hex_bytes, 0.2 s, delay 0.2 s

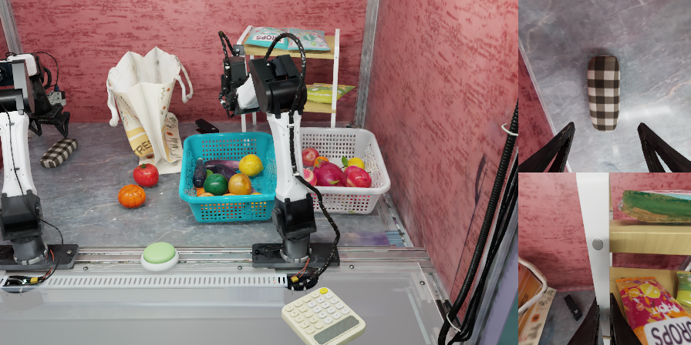R -52 510 1403, 5 8 100, 100 -1 -5, 14. L -636 667 1336, 4 98 22, 99 -1 -16, 84. Camera 761, 0 52 86, 100 0 0

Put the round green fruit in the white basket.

7FE804805800800800ECB8008008008008008001FA
